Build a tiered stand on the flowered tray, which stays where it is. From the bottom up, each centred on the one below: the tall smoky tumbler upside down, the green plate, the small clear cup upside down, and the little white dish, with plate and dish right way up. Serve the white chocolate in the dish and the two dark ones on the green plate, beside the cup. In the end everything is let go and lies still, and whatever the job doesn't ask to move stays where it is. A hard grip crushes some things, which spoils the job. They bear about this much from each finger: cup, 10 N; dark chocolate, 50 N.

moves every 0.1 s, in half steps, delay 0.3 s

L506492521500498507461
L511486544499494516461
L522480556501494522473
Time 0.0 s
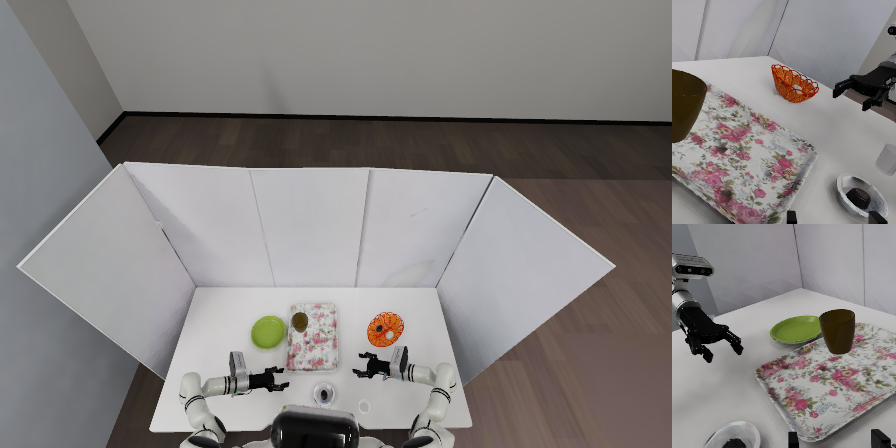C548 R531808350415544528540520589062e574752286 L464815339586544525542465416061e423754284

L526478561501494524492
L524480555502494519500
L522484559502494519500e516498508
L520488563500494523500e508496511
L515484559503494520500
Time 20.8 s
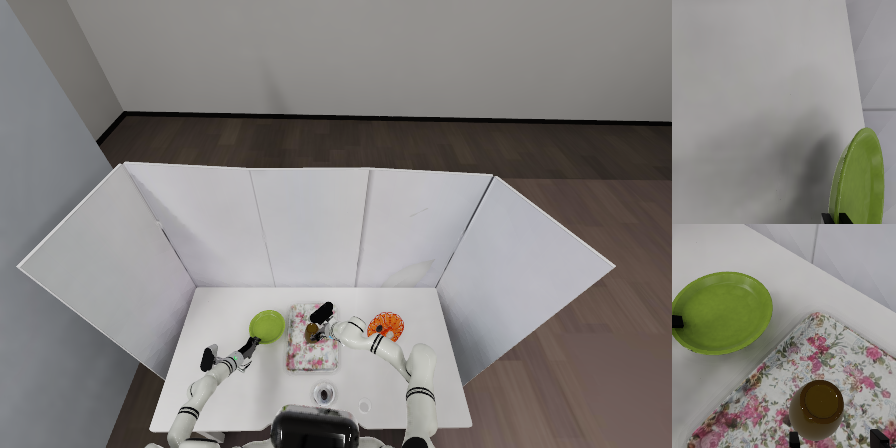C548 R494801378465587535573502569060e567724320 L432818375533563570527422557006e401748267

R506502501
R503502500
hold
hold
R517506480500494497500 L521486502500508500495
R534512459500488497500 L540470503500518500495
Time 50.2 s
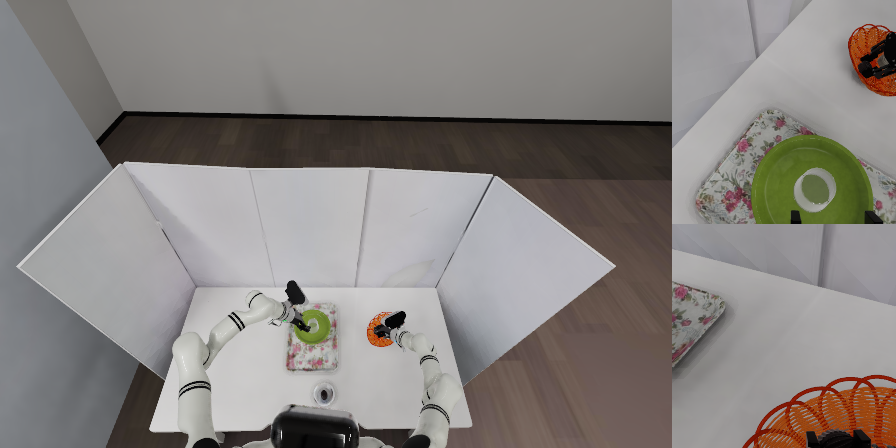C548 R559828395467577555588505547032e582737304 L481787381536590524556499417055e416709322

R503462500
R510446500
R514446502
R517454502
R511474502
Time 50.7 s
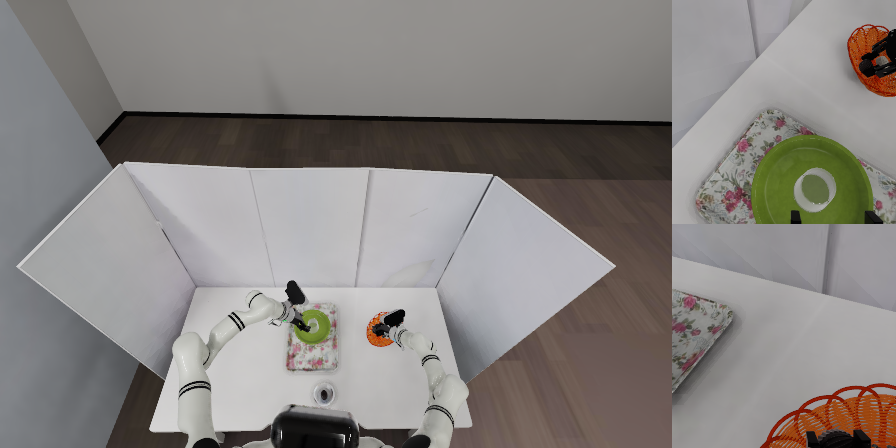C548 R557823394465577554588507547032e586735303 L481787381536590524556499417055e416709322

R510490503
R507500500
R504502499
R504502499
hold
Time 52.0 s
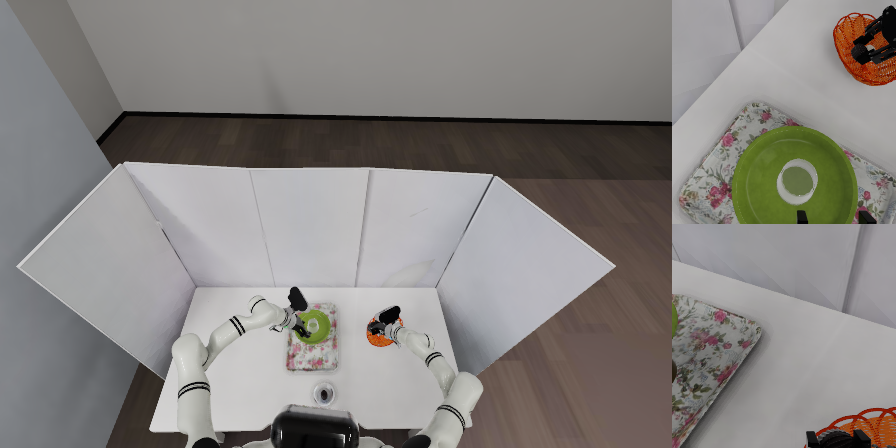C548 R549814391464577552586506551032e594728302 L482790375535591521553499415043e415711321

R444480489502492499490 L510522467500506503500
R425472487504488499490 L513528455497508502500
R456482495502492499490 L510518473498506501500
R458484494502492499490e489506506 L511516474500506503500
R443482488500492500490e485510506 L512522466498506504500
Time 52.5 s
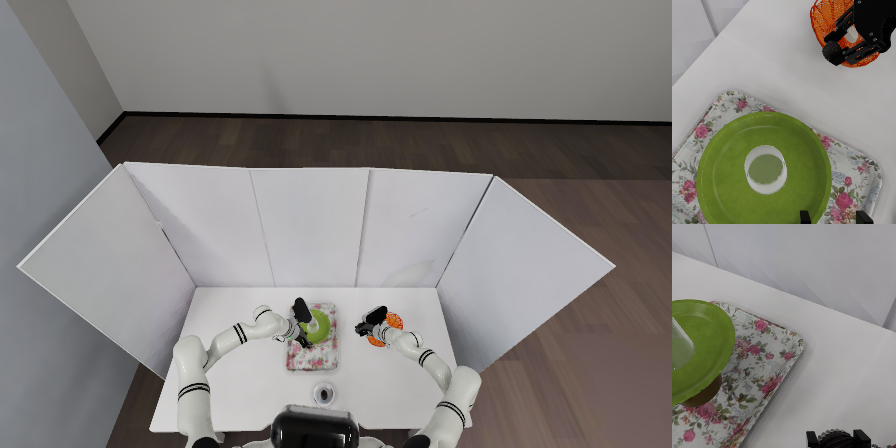C548 R535809388460577550582506557032e593725305 L485796366533593518548500412040e415713320

R420480477500486500490 L516528455498508504500
R450488487500492500490 L510516473500506503500e504520495
R451484492503492500490 L511516472498506501500e505520494
R442482486500492500490 L511522464498506504500
R420476480500488500490 L514530452498510504500
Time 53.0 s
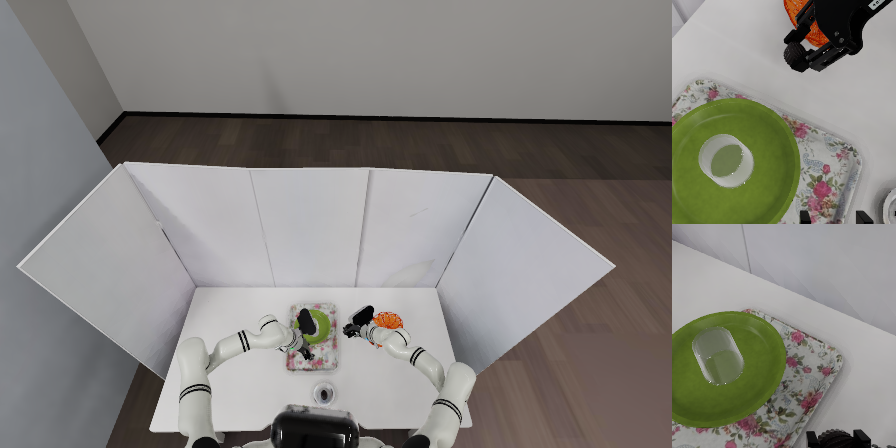C548 R522805385457577547578506562032e590725307 L487801358531594515544499410040e415716320

R449484489500492500490 L511516474498506501500
R450488487501490502490 L511518472498506501500
R440488483500490500490 L514524462498508504500
R430486483500490500490e465514514 L517526452498508504500
R435504484501492502490e462526506 L517528450498510504500
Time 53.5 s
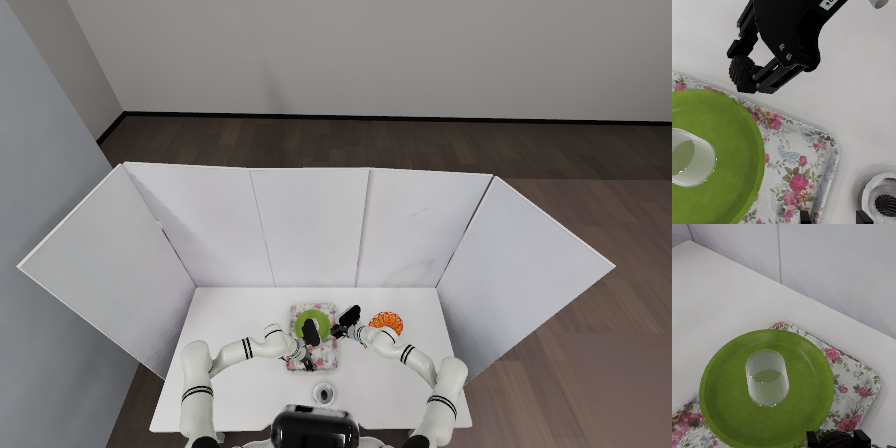C548 R510801382454577545574505567032e586725311 L489805350530595512539499408040e417720319

R446524485 L518534444498512504500
R465522486 L514526459497508502500e514528489
R475514494 L514520465497506502500e513526490
R486516498 L512520466498506504500
R489516498 L512520463500508503500
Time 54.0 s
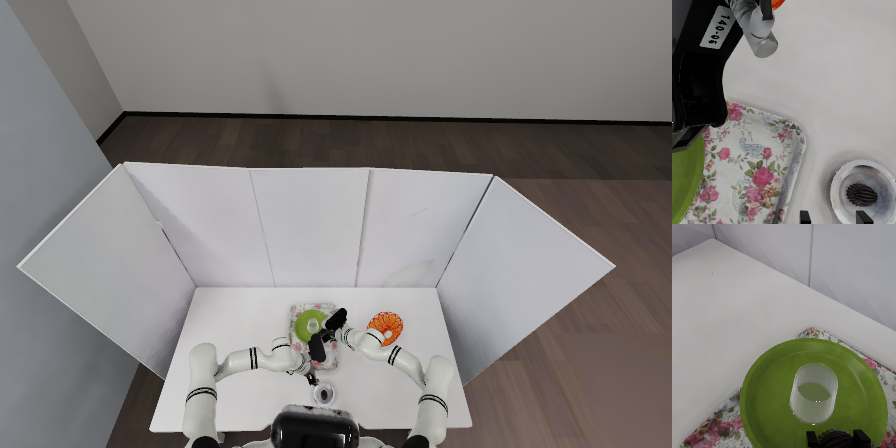C548 R497803379452577542571505571032e579728313 L493812339527596508532499405040e420723318

R490512497 L511516474
R493508498 L507510482498504501500
R494506499 L508508484
R497506500 L506508485
R496506498 L506508485500504500500
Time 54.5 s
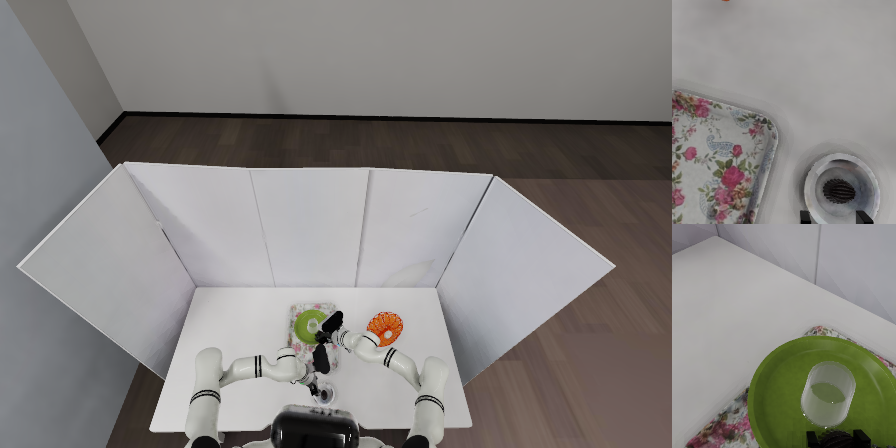C548 R494806378452577542570505571032e576731312 L494817332525597506529498404040e422728316

R496506498 L506506488
R499506498 L507506490
R499506498 L507506490498502501500
R499506498 L506506488
R498504497 L504504489
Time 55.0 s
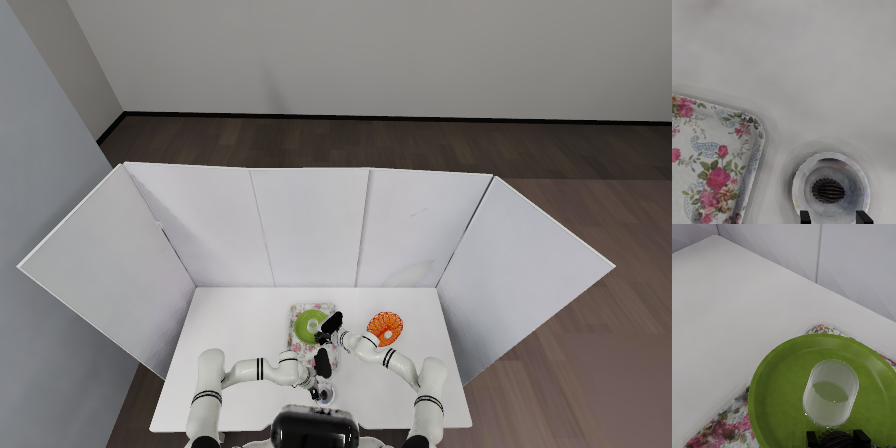C548 R494807378451577542570505571032e576731312 L495818329525597505527498404040e424729316

L502502493
hold
hold
hold
hold
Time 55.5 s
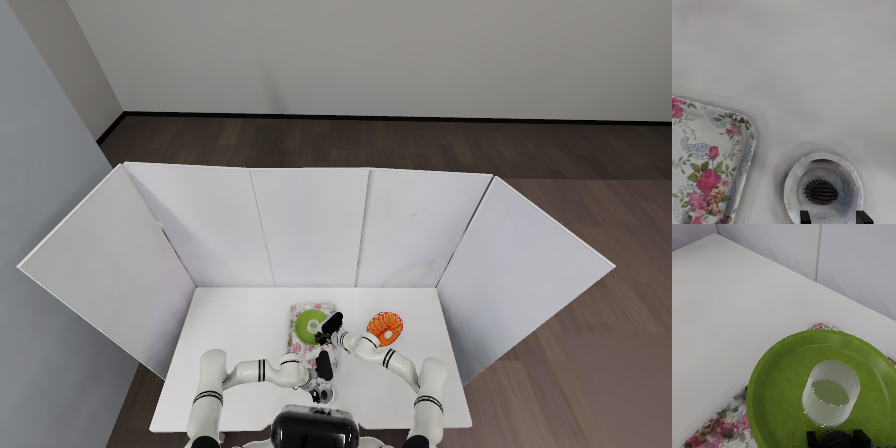C548 R494808378451577542570505571032e576732312 L496819327524597504526497404040e424730315

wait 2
R498500501 L506506501502502496500
R498498501 L512510503506502491500
R498496501 L520516503506500485500
R498494504 L524520502507500482500
R498494504 L520524500506500488500
R498492504 L516522501506500491500
R500494503 L511522502502500493500
R500494503 L506522501
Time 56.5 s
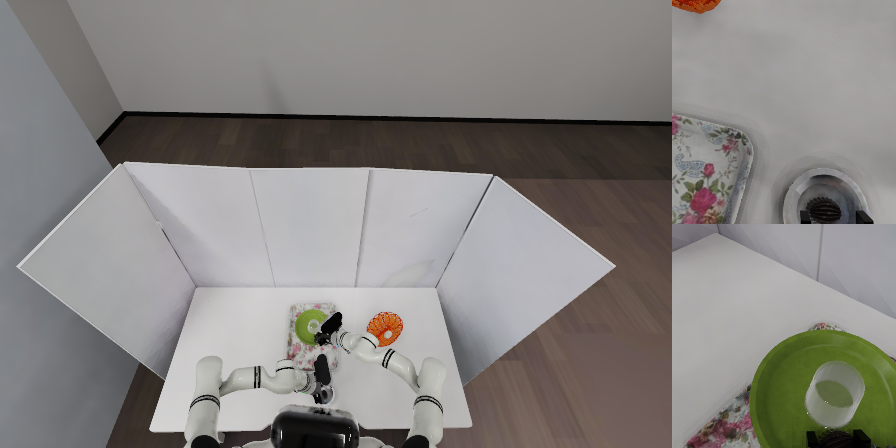C548 R494808378451577542570506571032e575732312 L500823328533594508525500403040e421734312

R500496503502498499514 L506520501
R501496504502498499510 L506516501
R501496504500500500506 L503512500
R501498504 L503510500
L503506500500500500492
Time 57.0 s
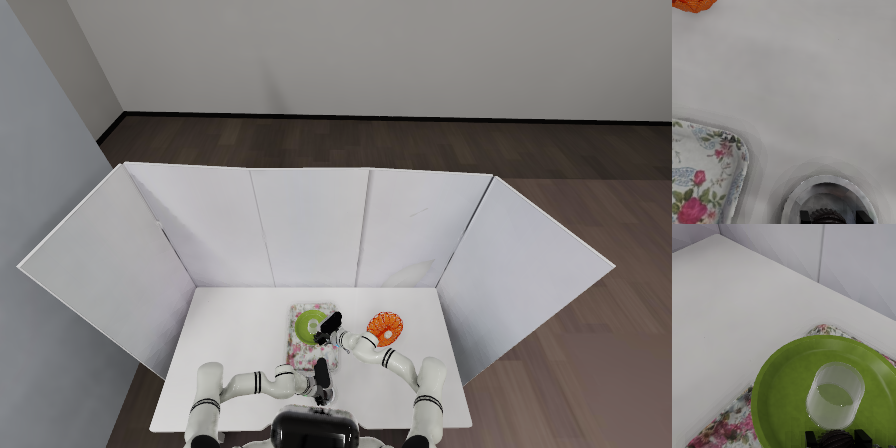C548 R493807378451577542570505571038e575731312 L502829328536593510525500403040e422737309

L501500502500500500492
L501498502500500500484
L501500502500500500484
L501500502500500500484
L501498502500500500492
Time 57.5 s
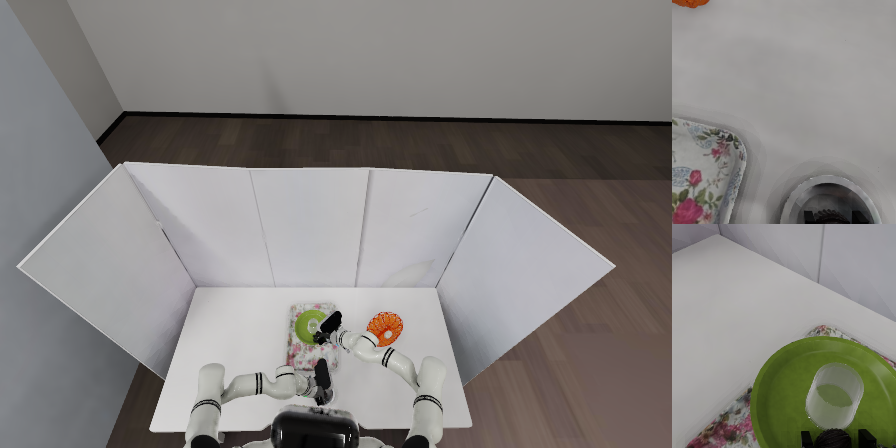C548 R493807379451577542570505571041e575731313 L502830328536593509525500403033e422738309

L501498502502500499492
R503490498 L500496500500500500492
R506482495 L500492500
R510470490 L498480501
R519468486 L500468503
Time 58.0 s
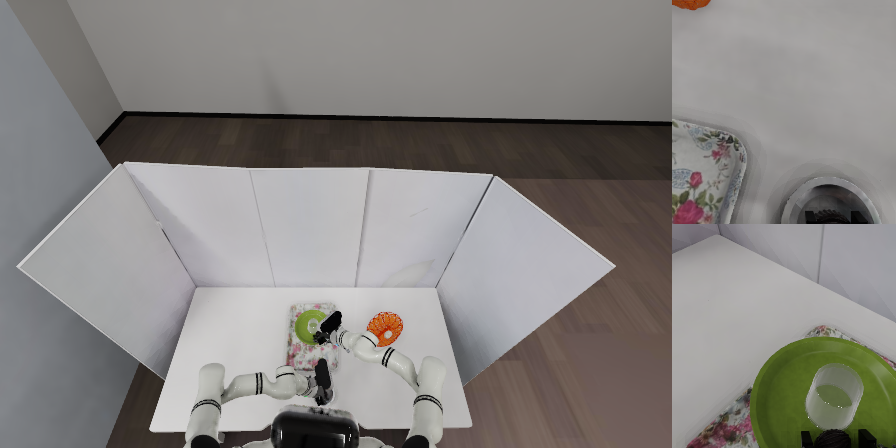C548 R493807379451577542570506571041e575731313 L502830328537593510525500403032e422738309

R534464475 L498460504
R549464465 L497454502e488492504
R542476473 L497468502e492498499
R529490488 L496486501
R516494491 L496492501
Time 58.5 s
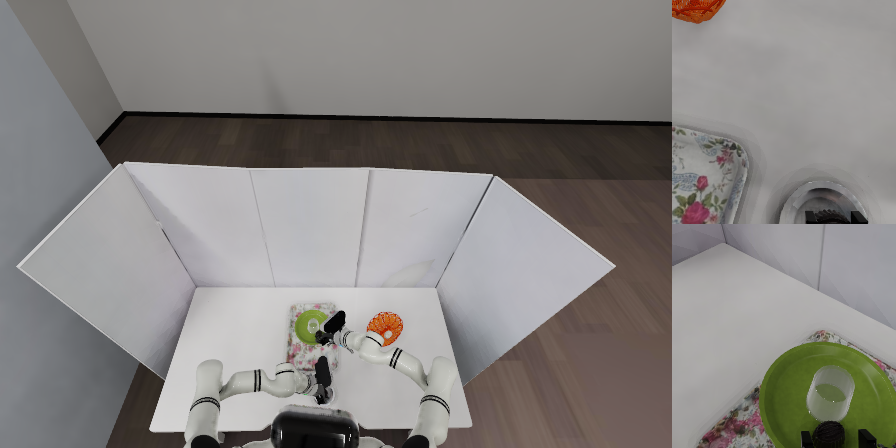C548 R497798374450576542569506572041e582728311 L503823328537593509525500403032e421735310

R511494492e509506488 L498492501
R510496493e507508490 L498492501
R507500490 L498494501
R506498488 L498492501
R510496493 L498494501
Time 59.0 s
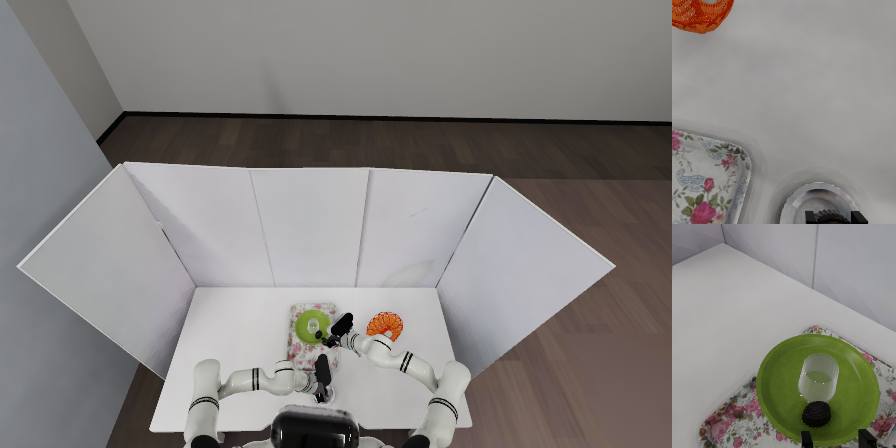C548 R503795371451577542570505571041e588726308 L502819328536593509525500403032e420735311

R506498495 L498496501
hold
hold
hold
hold
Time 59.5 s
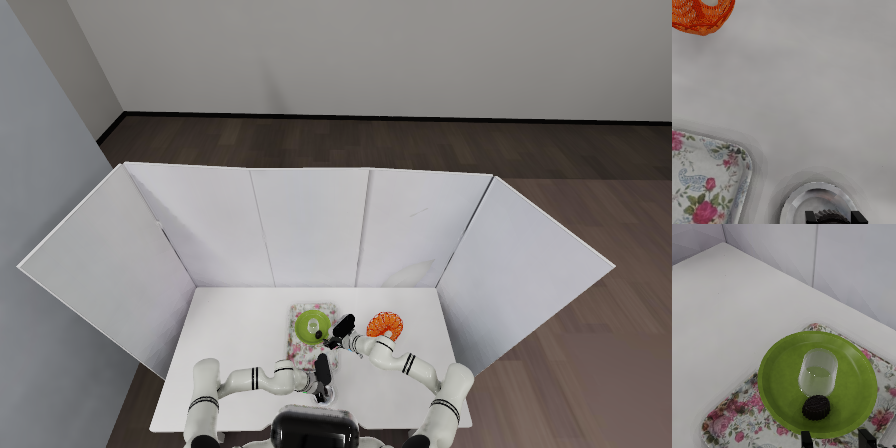C548 R504794370451577542570505571041e590726307 L502818328536593509525500403032e420734311

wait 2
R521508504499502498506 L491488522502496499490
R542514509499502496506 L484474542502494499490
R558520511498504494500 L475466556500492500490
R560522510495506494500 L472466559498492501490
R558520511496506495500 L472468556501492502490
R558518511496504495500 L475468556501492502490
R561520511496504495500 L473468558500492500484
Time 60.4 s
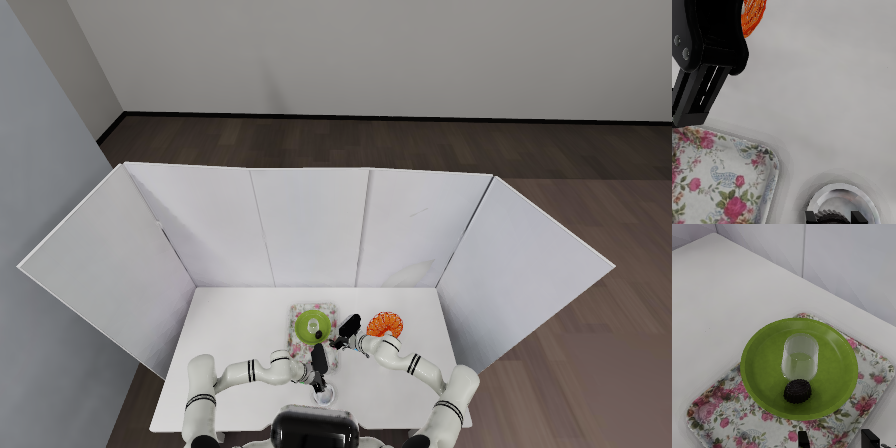C548 R512797371454579542571504570046e592725305 L499812336537592511529500404032e418730313

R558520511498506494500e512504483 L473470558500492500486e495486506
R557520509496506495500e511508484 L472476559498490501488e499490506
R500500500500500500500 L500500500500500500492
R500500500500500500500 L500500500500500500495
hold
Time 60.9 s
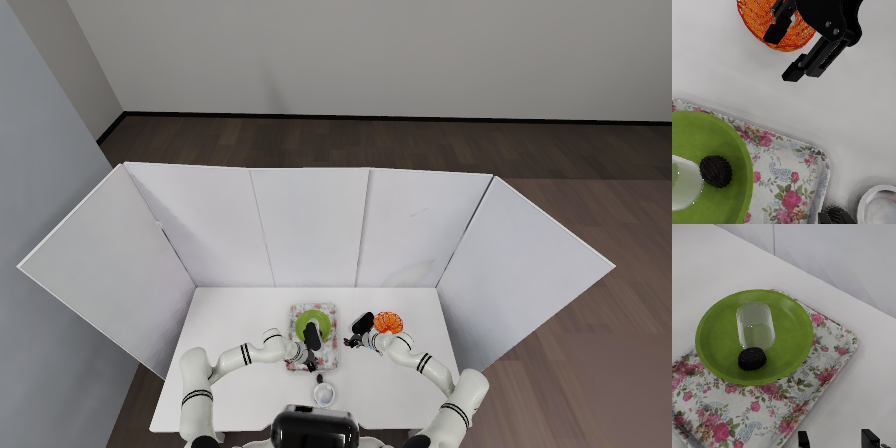C548 R526801373460581542573502568046e596723302 L493804351536592514536500407008e416724316

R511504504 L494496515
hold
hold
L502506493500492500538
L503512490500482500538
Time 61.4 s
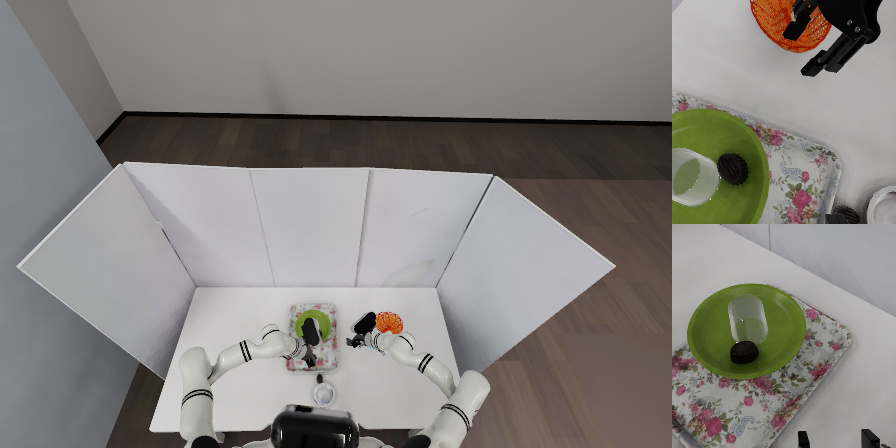C548 R528802374460582541573501568046e597724302 L492804353535592514537500407000e416725316

L502520483500472500530
L503522480500466500510
L506524478500466500500
L507524480500466500500
L506524478500466500500
L506522478500466500500
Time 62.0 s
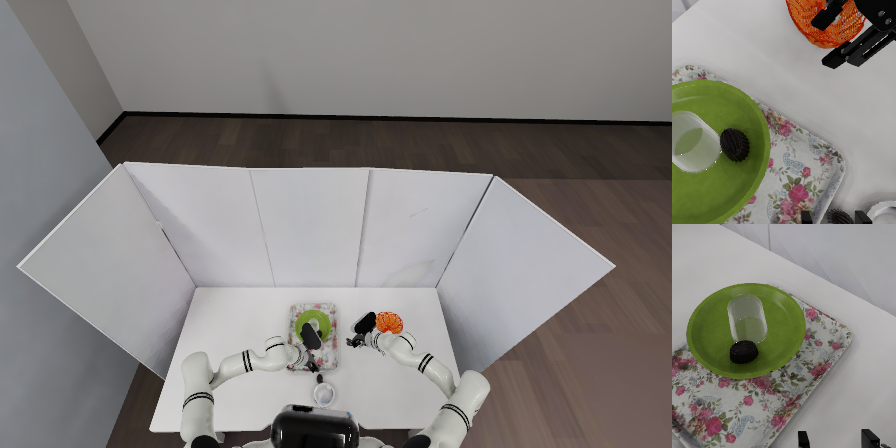C548 R528802374460582541574502568046e597724302 L492807350531592522558500419038e417729313

L509522478498464501500
L509522478498464501500e541544472
L510524477500466500500e541540472
L509524476500464500500
L508522477500464500500
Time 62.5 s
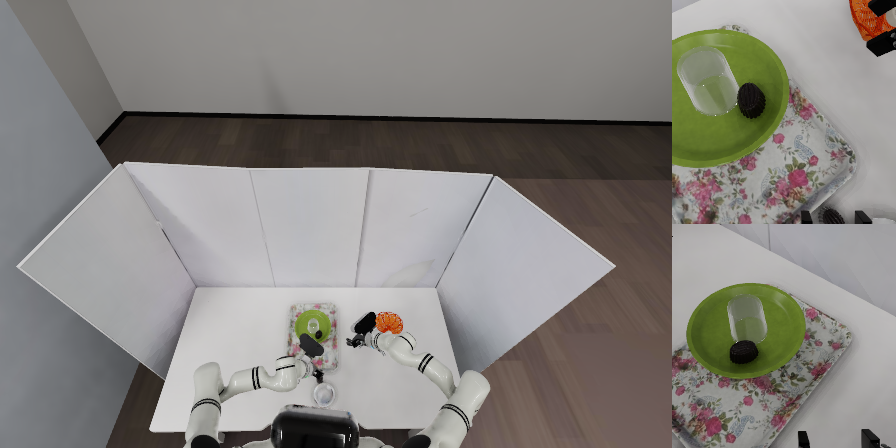C548 R528802374460582541574502568046e597724302 L493812346522593531582500443038e423738309

L509520478500468500500
L506514485498480501500e524496509
L506512488500484500500e519486518
L504508495501484502500
L502510493501484502500
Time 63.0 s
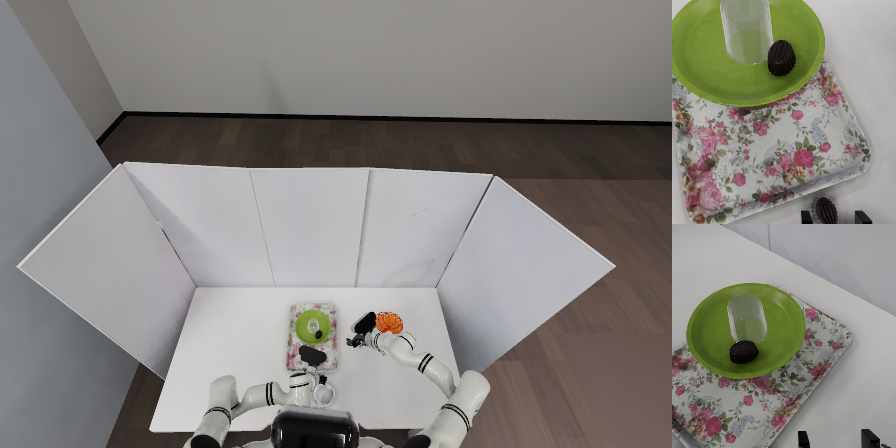C548 R528802374460582541574502568046e597724302 L494818340511593536596499472038e433745303

L507508490500486500500
L504506492500492500500e510482520
L502506493500490500500e510476527
L500504500501490502500
L502506496500488500500
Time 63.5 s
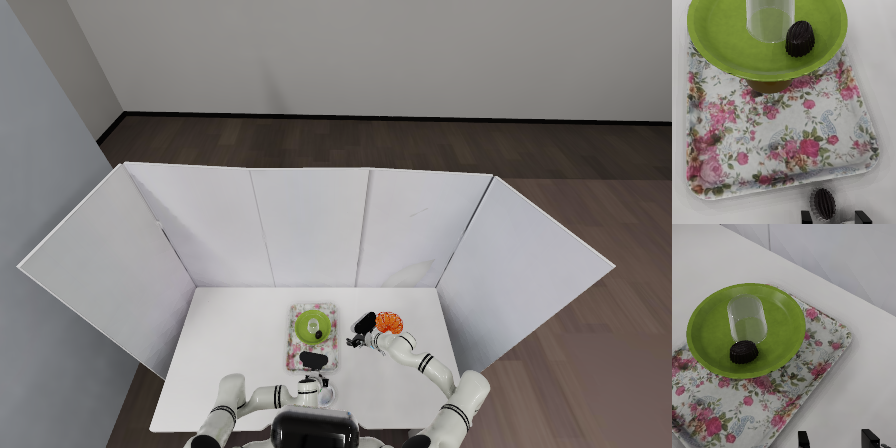C548 R528802374460582541574502568046e597724302 L495820338505593537599500486038e438745304

L504506492500492500500
L503502498e506484515
Le502482519
L501498504
hold
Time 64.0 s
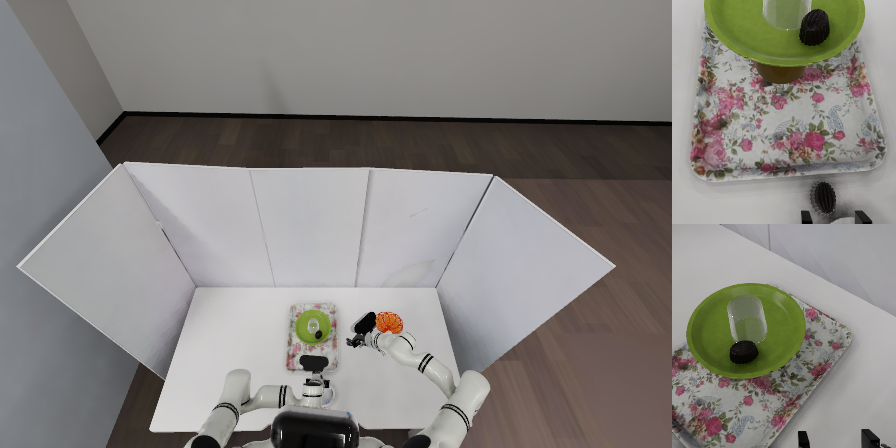C548 R528802374460582541574502568046e597724302 L495822337502593537600500495038e440742307

hold
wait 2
L504512515500498500500
L504524529500494500500
L506534528
L508540521500498497500e513488510
